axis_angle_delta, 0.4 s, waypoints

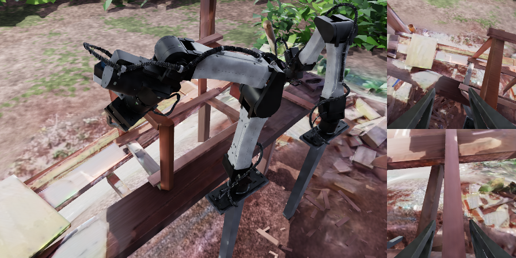R 390 -323 -23, 66 14 -74, 17 -99 -3, 60. L 172 508 352, 63 30 -72, 43 -90 0, 60. Camera -363 667 814, 59 -42 -69, -58 -82 0

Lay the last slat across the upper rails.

right position: 1.3 0.1 -0.6; rotation: -0.37 -0.93 -0.02 2.1; gripper: 6.0
left position: 0.0 0.0 0.0; gripper: 6.0
